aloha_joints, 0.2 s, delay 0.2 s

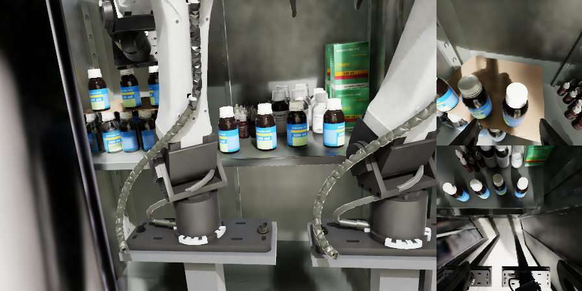R joints 26 65 91 -91 11 23, 196 -66 289, 46 0 -89, 2 -100 1, 93. L joints 36 72 48 2 22 8, 359 314 224, 91 21 -35, 23 -97 2, 64. Camera -406 1 248, 94 20 -29, 18 -98 -10
[0.631, 1.257, 0.840, 0.033, 0.382, 0.136, 0.69, 0.459, 1.136, 1.595, -1.596, 0.199, 0.396, 1.00]

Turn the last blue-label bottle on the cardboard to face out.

[0.685, 1.406, 0.943, 0.014, 0.605, 0.253, 0.69, 0.459, 1.136, 1.595, -1.596, 0.199, 0.396, 1.00]
